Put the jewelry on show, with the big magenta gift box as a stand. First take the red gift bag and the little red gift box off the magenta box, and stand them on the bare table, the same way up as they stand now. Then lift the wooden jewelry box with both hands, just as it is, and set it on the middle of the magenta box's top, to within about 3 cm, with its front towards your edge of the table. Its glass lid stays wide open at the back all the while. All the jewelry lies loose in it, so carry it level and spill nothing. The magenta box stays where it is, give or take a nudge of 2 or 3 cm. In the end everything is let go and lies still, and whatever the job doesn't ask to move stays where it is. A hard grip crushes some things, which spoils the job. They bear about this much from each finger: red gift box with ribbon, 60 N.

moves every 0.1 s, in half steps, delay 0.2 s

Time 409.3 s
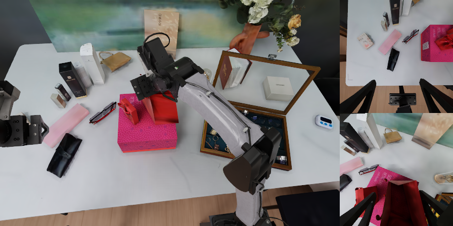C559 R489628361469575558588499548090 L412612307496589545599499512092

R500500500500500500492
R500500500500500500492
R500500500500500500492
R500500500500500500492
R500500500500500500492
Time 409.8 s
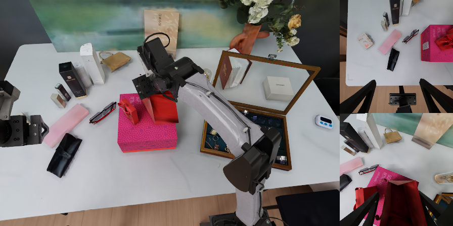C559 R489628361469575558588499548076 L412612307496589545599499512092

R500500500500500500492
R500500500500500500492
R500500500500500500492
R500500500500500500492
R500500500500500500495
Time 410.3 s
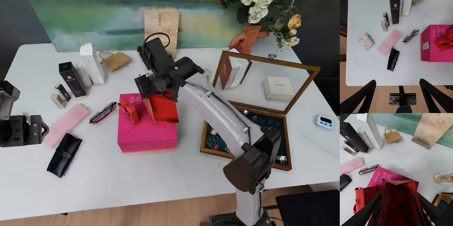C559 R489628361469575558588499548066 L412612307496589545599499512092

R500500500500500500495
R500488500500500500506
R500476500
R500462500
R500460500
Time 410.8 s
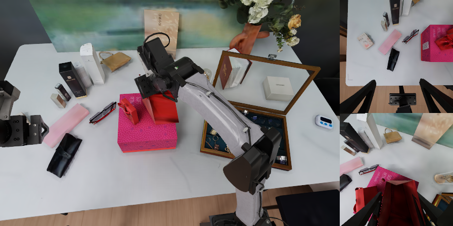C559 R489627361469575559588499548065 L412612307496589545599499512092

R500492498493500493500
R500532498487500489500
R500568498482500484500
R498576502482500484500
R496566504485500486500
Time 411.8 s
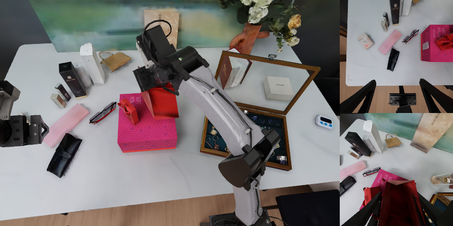C559 R489620362468574559588499548065 L412612307496589545599499512092

hold
hold
R511500473500492500500
R522500444500486500500
R520488446502484502500
R517444439513480513500
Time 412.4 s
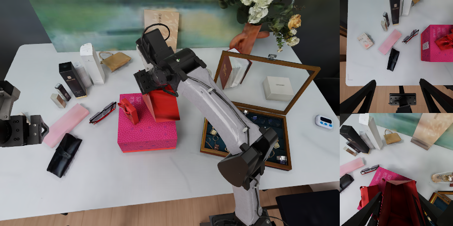C559 R491625360471578556587497549065 L412612307496589545599499512092

R516440429513476513500
R520454414511470513500
R507446436512474515500
R493444435514470518500
R484448428514466518500
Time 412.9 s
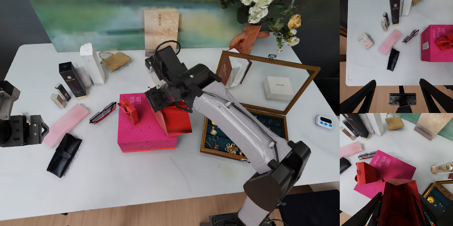C559 R500627345470581550582496557065 L412612307496589545599499512092

R484460408510462515500
R480456425510468515500
R472452426510466517500
R466458422510462517500
R464466407506458515500
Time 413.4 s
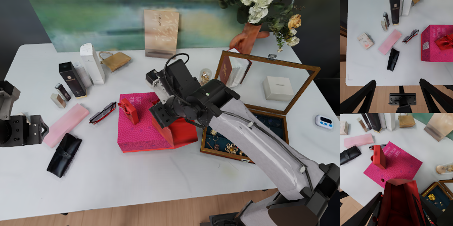C559 R501625333461580546573496568065 L412612307496589545599499512092

R457464403506454517500
R450460404508454517500
R452464410506456515500
R450474410504456515500
R450484410504456515500
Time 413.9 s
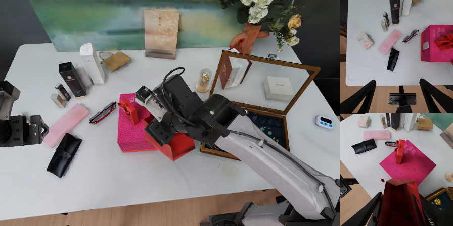C559 R495625317451579536556497583065 L412612307496589545599499512092

R454490410504458515500
R455502418504460517500
R455512431506464519500
R457524437506468521500
R461506451506474521500
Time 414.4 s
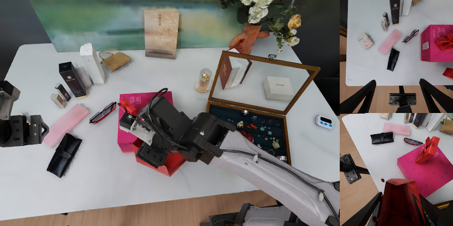C559 R489632303446581523537498593065 L412612307496589545599499512092

R464508466506478523500
R464514476507482525500
R469530474506484523500
R471520475506484523500
R468502482507486525500
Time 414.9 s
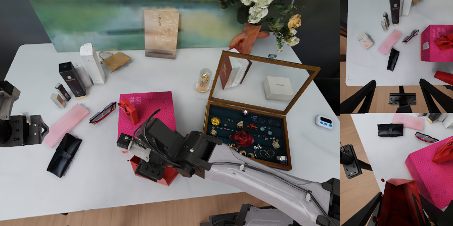C559 R487646297446582517528498596065 L412612307496589545599499512092

R467492490507488527500
R469490490505490525500
R471488489506490523500
R473486489506490523500
R475486489504490521500
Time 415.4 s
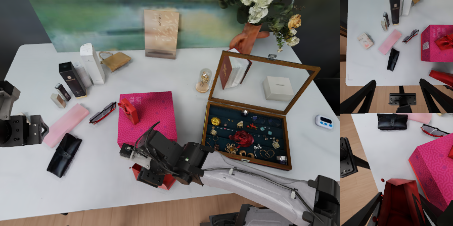C559 R486654296444581517527498596065 L412612307496589545599499512092

R475486487504490519500
R475482487504490519500
R477486487502490518500
R479490486502490516500
R481488486500490514500
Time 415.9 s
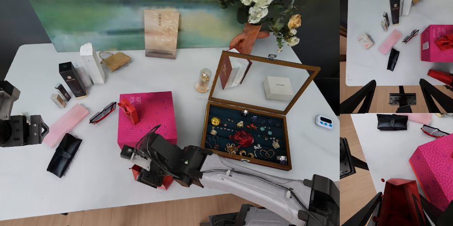C559 R485656297442579518527497596065 L412612307496589545599499512092

R483486486500490514500
R483484486501490512500
R483484486501490512500
R485484486501490512500
R485484486501490512500
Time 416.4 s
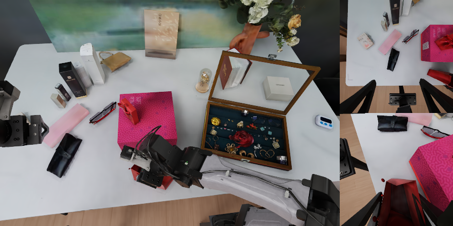C559 R485657297441578518527497596065 L412612307496589545599499512092

R487486487501492512500
R489486489499494510500
R493488491499496506500
R495492493
R498494498
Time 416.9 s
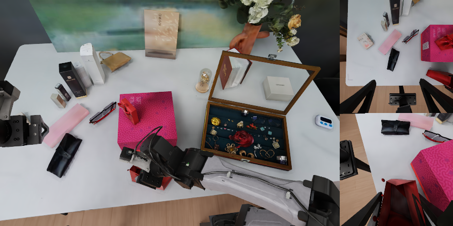C559 R483656296437576517523498597065 L412612307496589545599499512092

R500494500
R502496502
R502496502
R502496502
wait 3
R502498502500500500527
R500500502500500500527
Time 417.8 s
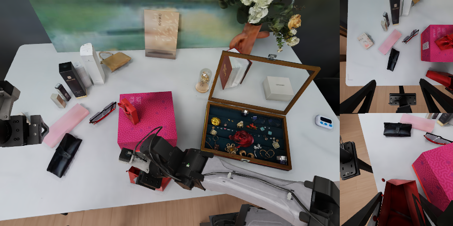C559 R483655295436575515522499598065 L412612307496589545599499512092

R500500502500500500516
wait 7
R500474500
R500450500
R499406508500504498500
R498376514500506498500
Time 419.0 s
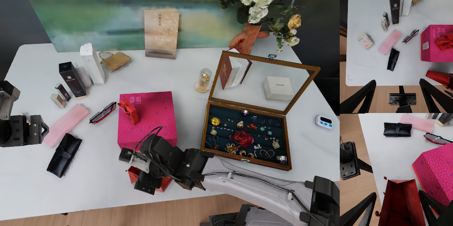C559 R483654295436575515522499598092 L412612307496589545599499512092

R498392554495522491500
R500430589490536483500
R502484623483552474500
R501522637478558465500
R503528639478562465500
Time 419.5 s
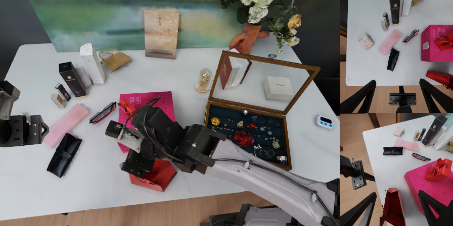C559 R476627307433570524532499595092 L412612307496589545599499512092

R502516641481562470500
R508516630485560472500
R513524618485556472500
R519546585483546472500
R526564559483536472500
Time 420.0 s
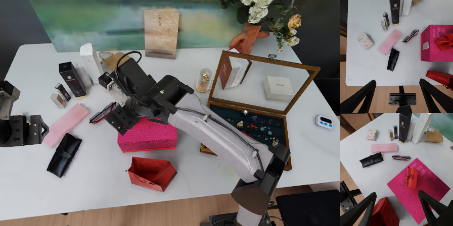C559 R470622334449578537561502579092 L412612307496589545599499512092

R533568528485526474500
R531556513488518479500
R525542509492514483500
R519538512496510485500
R517536512496510485500
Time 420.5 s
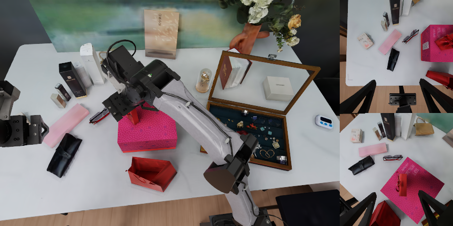C559 R471625340458582538570502572092 L412612307496589545599499512092

R517534514497510488500
R513532511497508488500
R509524509497506492500
R506516505499502494500
R502506502
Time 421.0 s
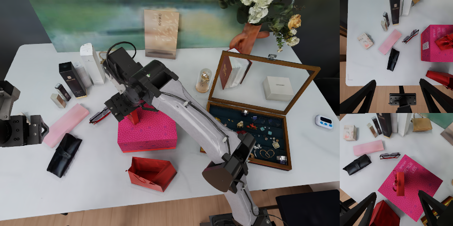C559 R473629341464585539573499569092 L412612307496589545599499512092

R500494500
R500494500
R500494500
R500494500
R500494500
R498494498
R498494498
R498494498
R498494498
R499508506500500502465
R499520512502502502465
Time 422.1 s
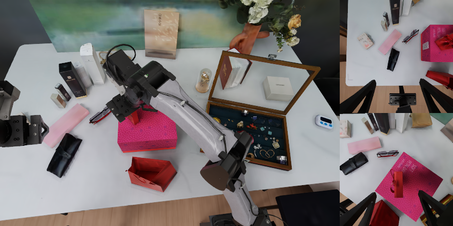C559 R473631341466586539573498568092 L412612307496589545599499512092

R494528515502502504481
R488516517505500507500
R484498518509500511500
R482488516511500513500
R487488513509500511500
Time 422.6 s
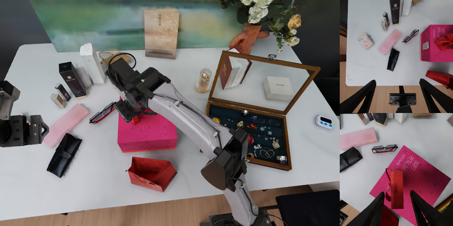C559 R473641342470588536574498567057 L412612307496589545599499512092

R487486511507500511500
R487484511507500511500
R489486511507500509500
R491490509505500509500
R491486509505500509500
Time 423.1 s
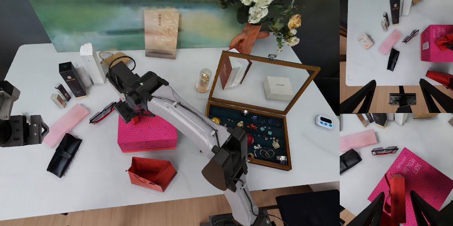C559 R472643344469587537574498567057 L412612307496589545599499512092

R493484507505500507500
R493480505505498507500
R494480503505498507500
R494480503505498507500
R496480502505498507500
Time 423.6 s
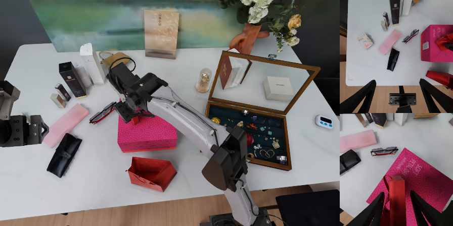C559 R472645344468587538574498567057 L412612307496589545599499512092

R496480502503498506500
R496480500
R496486502
R496492500
R498494502
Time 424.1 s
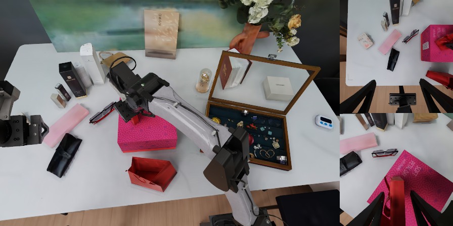C559 R471643345467586539574498567057 L412612307496589545599499512092

R498494502
R498494502
R496494500
R496494500
R496496500
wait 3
R500502500500500500495
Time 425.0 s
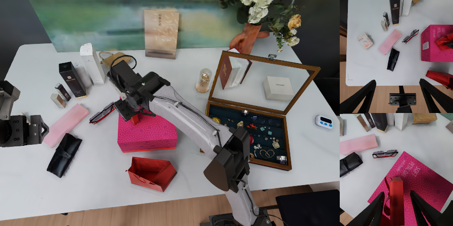C559 R471642345466585539574498567057 L412612307496589545599499512092

R500502500500500500495
R500502500500500500490
R500502498500500500490
R500502498500500500490
R500502498500500498490
R500502498500500498490
